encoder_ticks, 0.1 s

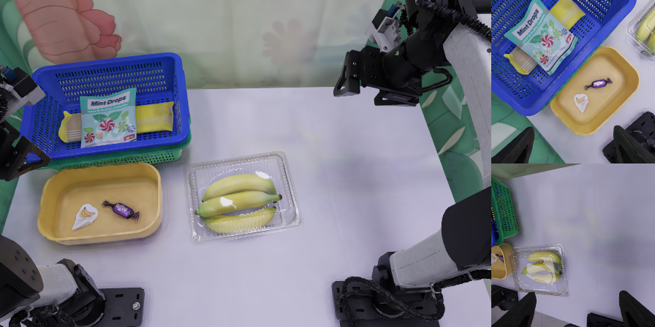R joints 1 85 94 -83 -19 6, 295 -219 262, 26 32 -91, 1 -94 -33, 79. L joints 34 74 80 -88 26 73, 218 340 242, 35 -30 -89, -64 -76 1, 79. Camera -128 -9 768, 50 -2 -87, -3 -100 0
2061,3017,3119,1106,1837,2119,79,2439,2891,2957,1042,2346,2877,79

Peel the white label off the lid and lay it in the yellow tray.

2059,3014,3114,1101,1836,2119,80,2439,2891,2957,1042,2346,2877,80
